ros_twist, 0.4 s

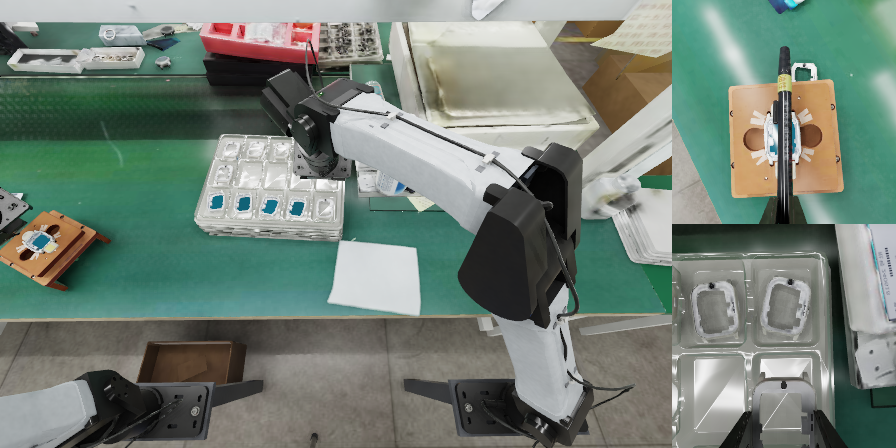R 426 12 115, 46 -2 -89, -7 -100 -1, 36. L 271 540 148, 24 44 -87, 88 -48 0, 8. Camera 57 -4 565, 47 -1 -88, -1 -100 0

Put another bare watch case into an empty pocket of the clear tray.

right_twist: {linear: {x: -0.001, y: -0.001, z: 0.000}, angular: {x: -0.02, y: -0.01, z: 0.02}}
right_gripper: {position: 0.032}
left_twist: {linear: {x: 0.000, y: 0.000, z: 0.000}, angular: {x: 0.00, y: 0.00, z: 0.00}}
left_gripper: {position: 0.000}
